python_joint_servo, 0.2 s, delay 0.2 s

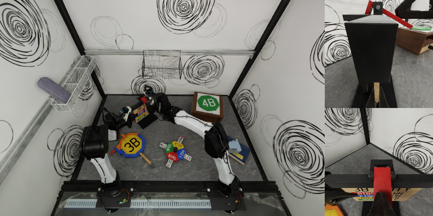R joints 44 123 106 -6 1 0, 455 145 232, 67 64 -38, 69 -72 0, 0. L joints 8 106 40 54 54 10, 430 229 134, 68 -72 -12, -73 -69 1, 4. Camera -137 52 894, 64 -1 -77, 0 -100 1
right.servo_j([0.772, 2.147, 1.855, -0.107, 0.013, 0.000])
right.gripper.move(0.000)
left.servo_j([0.131, 1.855, 0.693, 0.937, 0.938, 0.172])
left.gripper.move(0.004)

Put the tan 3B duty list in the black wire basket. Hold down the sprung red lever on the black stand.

right.servo_j([0.770, 2.166, 1.838, -0.152, 0.010, -0.001])
left.servo_j([0.131, 1.858, 0.689, 0.956, 0.943, 0.176])
left.gripper.move(0.000)
